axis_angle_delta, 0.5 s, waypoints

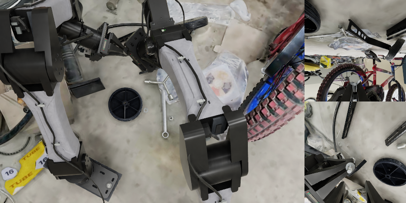R 347 211 173, -1 55 -83, -20 -82 -54, 34. L 358 246 141, 25 -80 -55, 96 29 0, 7. Camera 90 17 851, 23 11 -97, 45 -89 0

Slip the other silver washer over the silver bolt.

right position: -2.2 -3.4 0.5; rotation: -0.45 0.23 -0.86 21.0; gripper: 3.4
left position: -1.0 1.5 -2.6; rotation: -0.58 0.56 -0.59 1.0; gripper: 0.0
